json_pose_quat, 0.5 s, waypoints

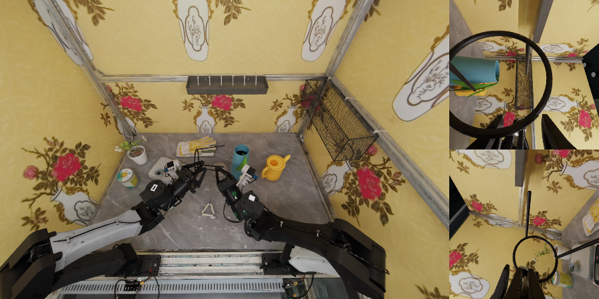R 274 -34 280, 85 50 16, 22 -8 -97, 5. L 285 27 285, 74 -67 7, -2 9 100, 40. Camera -60 -59 800, 64 0 -77, -1 -100 -1
{"right": {"position": [0.274, -0.034, 0.280], "rotation": [0.622, -0.590, 0.273, -0.436], "gripper": 0.005}, "left": {"position": [0.285, 0.027, 0.285], "rotation": [0.676, 0.615, 0.294, 0.279], "gripper": 0.040}}

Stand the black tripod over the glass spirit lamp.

{"right": {"position": [0.274, -0.033, 0.280], "rotation": [0.624, -0.591, 0.271, -0.433], "gripper": 0.000}, "left": {"position": [0.285, 0.027, 0.284], "rotation": [0.675, 0.617, 0.289, 0.281], "gripper": 0.000}}
